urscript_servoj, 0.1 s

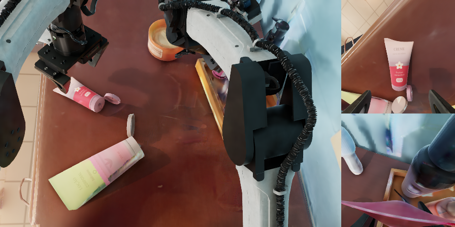R joints 12 133 111 -57 52 75, 500 -257 97, 28 -75 -60, -93 -37 2, 55. L joints -18 140 135 -86 5 -70, 436 68 80, -6 -8 -100, 78 -62 0, 79. Camera 7 6 699, 48 -17 -86, -8 -99 15
servoj([0.2162, 2.3214, 1.9318, -0.9921, 0.9137, 1.3033]) # right
rq_move(107) # right
servoj([-0.3228, 2.4443, 2.3519, -1.5073, 0.0915, -1.2185]) # left
rq_move(39) # left

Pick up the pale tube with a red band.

servoj([0.2130, 2.3355, 1.9131, -0.9608, 0.9055, 1.3052]) # right
rq_move(127) # right
rq_move(40) # left
